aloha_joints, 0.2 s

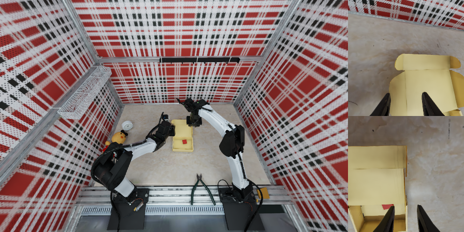R joints 31 131 127 -80 6 33, 407 -84 125, 14 -4 -99, -6 -100 3, 34. L joints -34 95 50 14 -10 -26, 400 76 122, 80 -31 -52, -19 -94 28, 45. Camera -54 54 799, 64 0 -77, 0 -100 -1
[-0.588, 1.660, 0.866, 0.244, -0.181, -0.447, 0.47, 0.537, 2.282, 2.210, -1.401, 0.108, 0.583, 0.35]

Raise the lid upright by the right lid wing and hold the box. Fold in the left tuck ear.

[-0.574, 1.733, 0.815, 0.456, -0.191, -0.418, 0.48, 0.538, 2.274, 2.196, -1.417, 0.077, 0.596, 0.35]
